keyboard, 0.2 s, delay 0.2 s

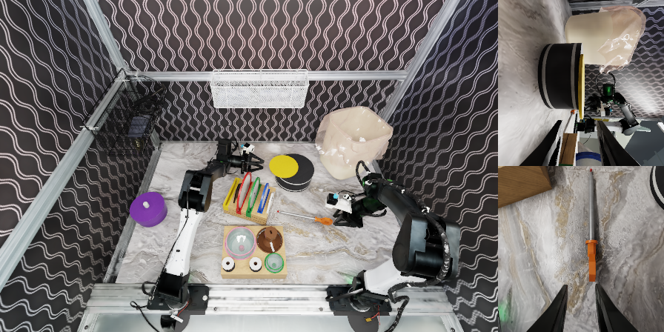R 328 792 380, -50 86 4, 27 11 96, 32. L 47 789 653, 99 7 -10, 7 -100 -1, 40. Camera 870, -1 77 63, 100 1 0

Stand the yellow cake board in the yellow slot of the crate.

R> f2 s1 L> x1
